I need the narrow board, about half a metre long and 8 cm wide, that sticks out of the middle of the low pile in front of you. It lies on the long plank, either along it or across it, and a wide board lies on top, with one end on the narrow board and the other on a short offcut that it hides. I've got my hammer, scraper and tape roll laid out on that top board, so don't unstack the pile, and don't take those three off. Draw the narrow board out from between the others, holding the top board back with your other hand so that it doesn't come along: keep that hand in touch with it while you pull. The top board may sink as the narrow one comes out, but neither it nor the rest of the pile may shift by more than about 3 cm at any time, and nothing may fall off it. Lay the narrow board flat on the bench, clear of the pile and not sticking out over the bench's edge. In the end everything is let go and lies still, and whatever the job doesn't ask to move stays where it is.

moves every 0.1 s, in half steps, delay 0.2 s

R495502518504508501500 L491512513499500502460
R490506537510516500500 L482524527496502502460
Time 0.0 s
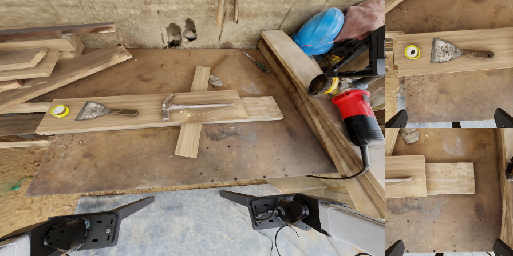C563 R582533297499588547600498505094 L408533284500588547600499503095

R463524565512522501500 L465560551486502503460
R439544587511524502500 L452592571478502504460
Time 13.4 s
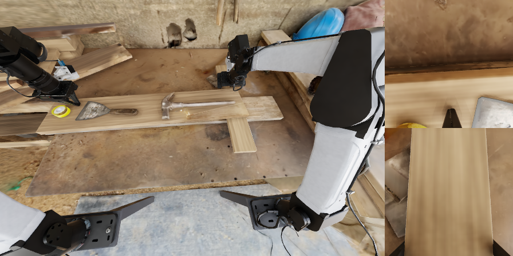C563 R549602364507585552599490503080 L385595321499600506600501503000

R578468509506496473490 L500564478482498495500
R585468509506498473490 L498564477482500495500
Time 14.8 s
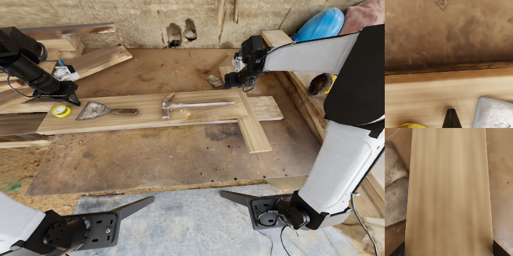C563 R558603363501586550599494509080 L385595321499600506600501503000

L500564476482498495500
R512490503502508494490 L500564476482498495500
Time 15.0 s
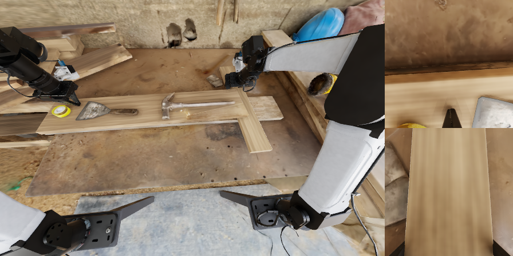C563 R558603363501586550599494509080 L385595321499600506600501503000

R523482506501518491490 L500564476482498495500
R535476509503522485490 L500564476483498496500
R548470515505526482490 L500564476482500495500
R560466519507526478490 L500564476482500495500
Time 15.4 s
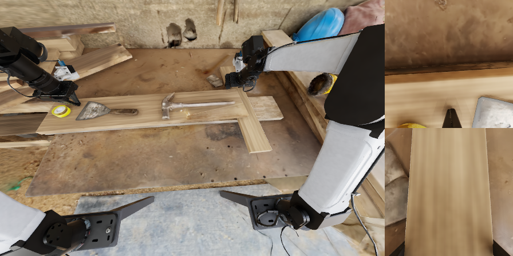C563 R559603363503587549600494505080 L385595321499600506600501503000

R573462520508526477490 L500564476483500496500
R586462522510524475490 L500564476482498495500
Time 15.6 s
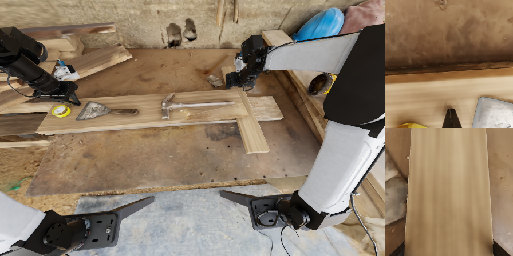C563 R559603363505587548600493503080 L385595321499600506600501503000

R598460523511522473490 L500564476482498495500
R607462527511520476490 L500564476482498495500
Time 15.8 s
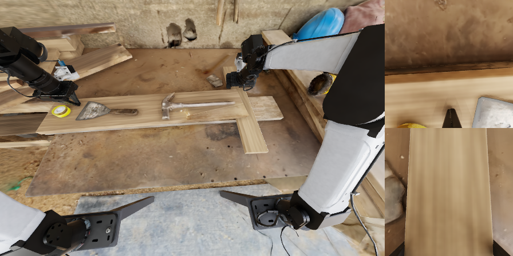C563 R561603363507588548600492500080 L385595321499600506600501503000

R618462529511516476490 L500564476482498495500
R625462529513514477490 L500564476482498495500
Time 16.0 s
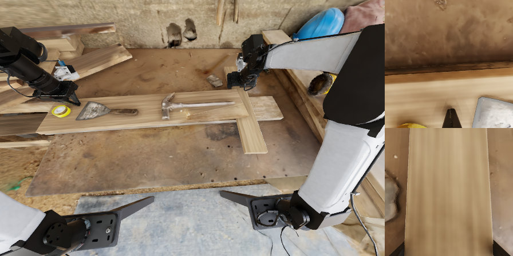C563 R563603362509588547600491498080 L385595321499600506600501503000

R621462531513512477490 L500564476482500495500
R586464529512506482490 L500564476482500495500
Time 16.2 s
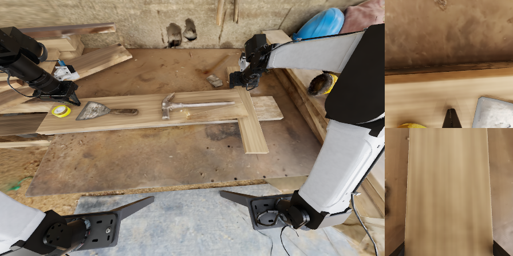C563 R573602363515587546599487493080 L385595321499600506600501503000

R539466529513500492490 L500564476482498495500
R506468533514494500490 L500564476482498495500
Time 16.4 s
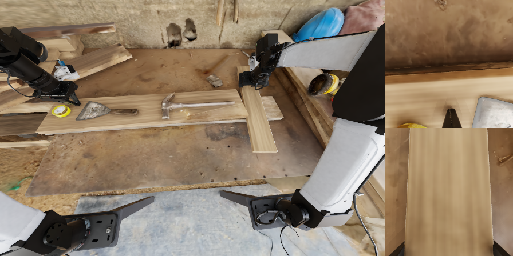C563 R584602362522587544598481489080 L385595321499600506600501503000

R494468537517492504490 L500564476482498495500
R494468537517492504490 L500564476482498495500
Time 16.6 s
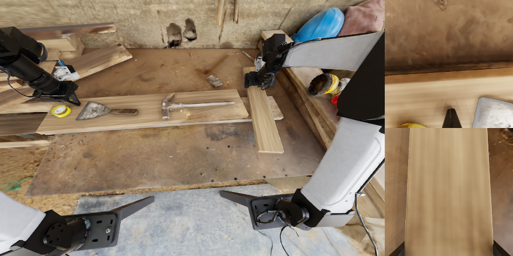C563 R585602362522587544597480489080 L385595321499600506600501503000

R499460538516494508490 L500564476482498495500
R506454538515496513490 L500564476482500495500
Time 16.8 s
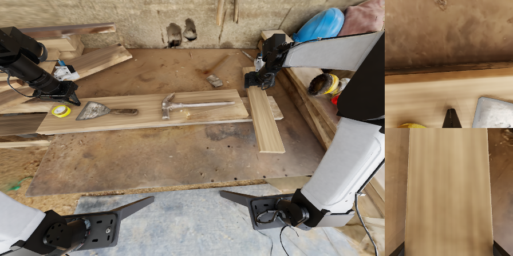C563 R586602362522587544598480491080 L385595321499600506600501503000

R503454538515496513490 L500564476482500495500
R492452543519496511490 L500564476482498495500
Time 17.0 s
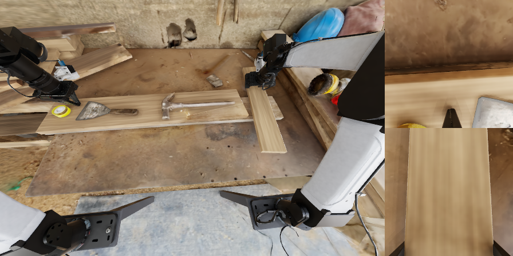C563 R587602361521588543598481491080 L385595321499600506600501503000

R479452549522494510490 L500564476482498495500
R471452550523492508490 L500564476482498495500
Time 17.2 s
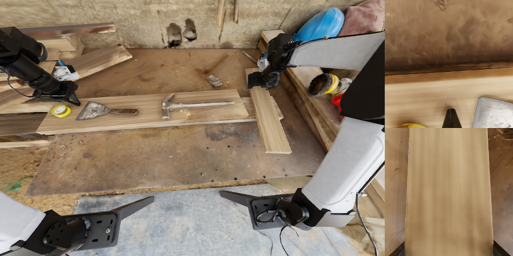C563 R590602361521589541598482489080 L385595321499600506600501503000

R470452552523492508490 L500564476482500495500
R470452552523494508490 L500564476482498495500
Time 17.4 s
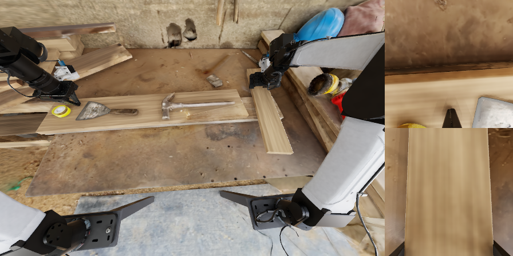C563 R591602360521589540598482489080 L385595321499600506600501503000

R475454548522494507490 L500564476482498495500
R480464537518496505490 L500564476482498495500
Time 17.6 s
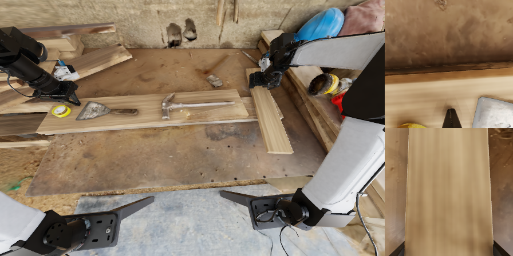C563 R589600363519588544598484490080 L385595321499600506600501503000

R489478524512498503490 L500564476482498495500
R497488512506500502490 L500564476482500495500
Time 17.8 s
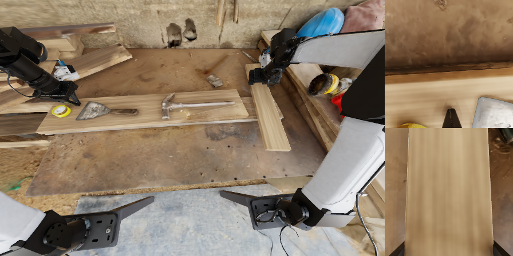C563 R587597366517586548599486492080 L385595321499600506600501503000

R503492507 L500564476482500495500
R505492503 L500564476482498495500
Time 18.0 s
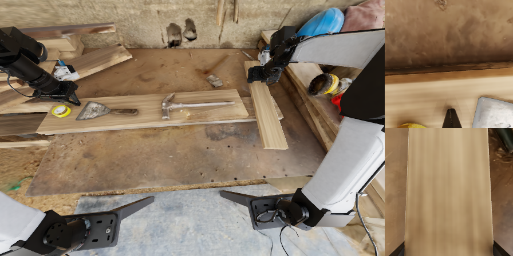C563 R587597366516586549599486492080 L385595321499600506600501503000

R503494502 L500564476482498495500
R503496499 L500564476482498495500
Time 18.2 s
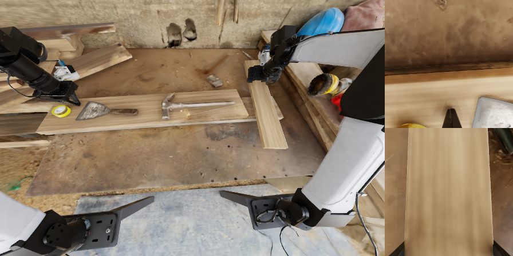C563 R587597367516586549599486492080 L385595321499600506600501503000

R503496499 L500564476482498495500
R503496499 L500564476482498495500
R503498499 L500564476482500495500
L500564476482500495500
L500564476482498495500
L500564476482498495500
L500564476482498495500
L500564476482498495500
L500564476482498495500
L500564476482500495500
R502492489502508504490 L501548477482500495500
R501488477504516508490 L501532477482498495500
R503476439504530515490 L501524481482498495500
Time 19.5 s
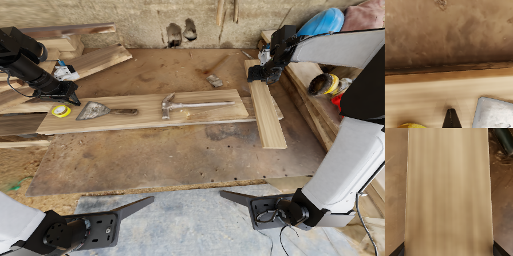C563 R587597367516585550599487490080 L385594321499600506600501503000

R501462402504540519490 L500520486482498495500
R506446374505548521490 L500522483481500497500
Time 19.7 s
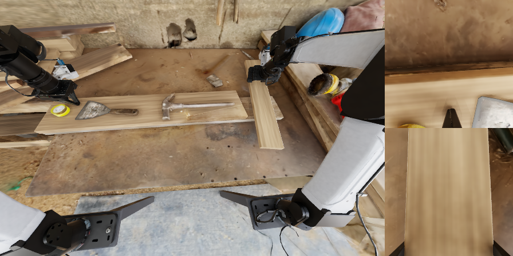C563 R587598364516586549598490486080 L385593321499600507600500503000

R509438366508554517490 L501512481483500496500
R510450360508558510490 L501506481485500497500
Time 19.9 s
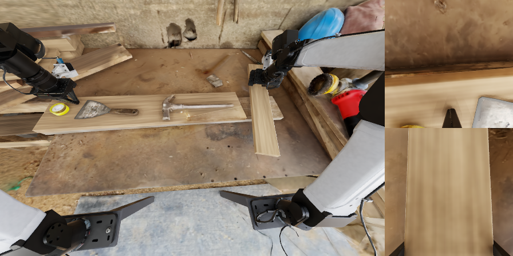C563 R587595354517587546597495476080 L385593321500600505600500503000

R510468353505562503490 L500500483488498499500
R503492342499564502490 L500494483488498499500
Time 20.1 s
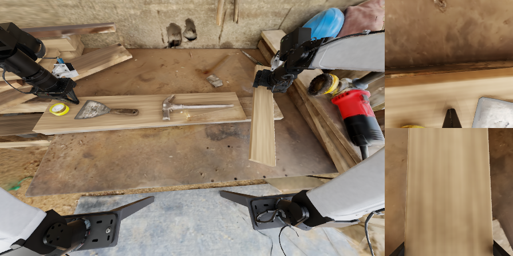C563 R588588341522586547591499459080 L385593321500600504600500503000

R499504337496566502490 L498486484489498498500
R502512340494572501490 L499478487494500498500
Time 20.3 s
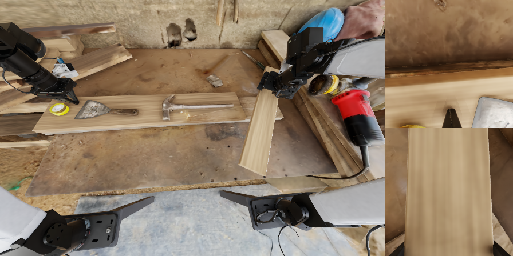C563 R587586332526585545586500450080 L385593321500600503600500503000

R506516345496578499490 L500474490498500499500
R506520352496580499490 L502466482503500499500
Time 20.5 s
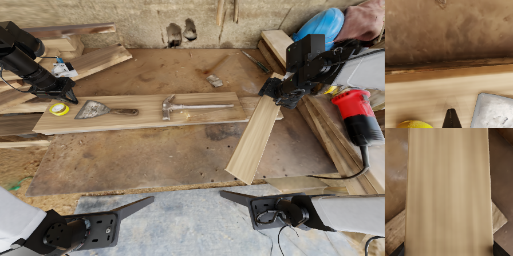C563 R586586319533586540575502434080 L385591321500600503600500503000

R507526355494580498490 L502452479508498498500
R507532365494580498490 L502428472514498500540
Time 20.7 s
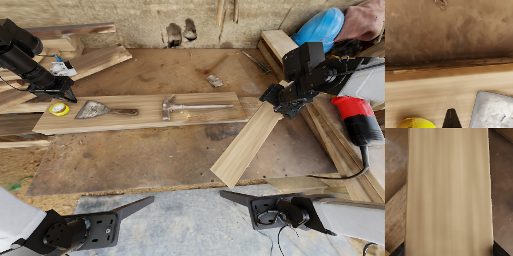C563 R585586312537586536566503425080 L385591321500600503600500503000

R509536373494580498490 L502408472523500501540
R510540386494578498490 L505396472529500500540
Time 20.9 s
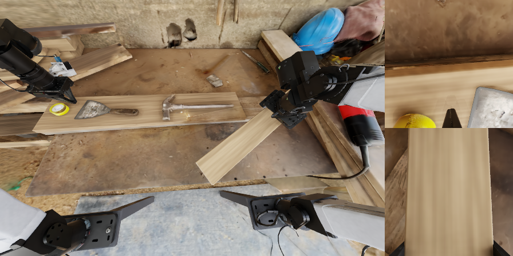C563 R584587304542586529551504414080 L385589319500600504600500504014

R510540393494576498490 L506398473530500499540
R508550409493564496490 L507410476527502499540
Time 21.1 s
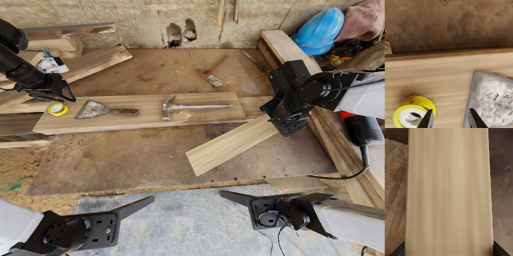C563 R583590296545587521531507405080 L385579316499599512600501504056

R507562422491554496490 L507424478523502498528
R508578438487532494490 L508446484517502497512
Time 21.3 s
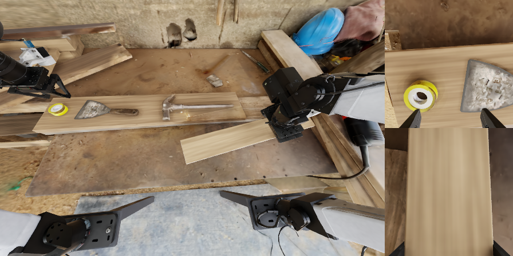C563 R582592293547587517516510402080 L385572314498598519600501505086

R509582451486514493490 L508462488512502496505
R511572459486504493490 L506476492508502496500
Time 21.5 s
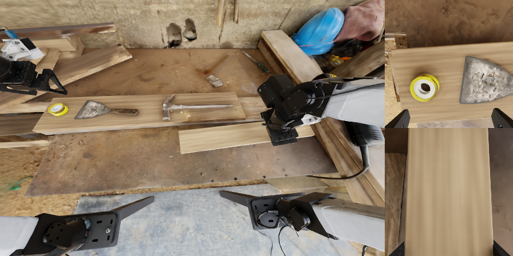C563 R582596290548587512509509401080 L386569314498597523600501505093

R509560465486500493490 L504484493
R511546469486500493490 L503484495
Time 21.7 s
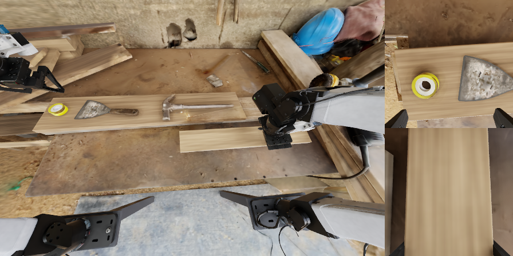C563 R582601288548587511507508401080 L386568313498597524600501504094

R511540466486500493490 L504486493
R512536460481500492490 L504486493
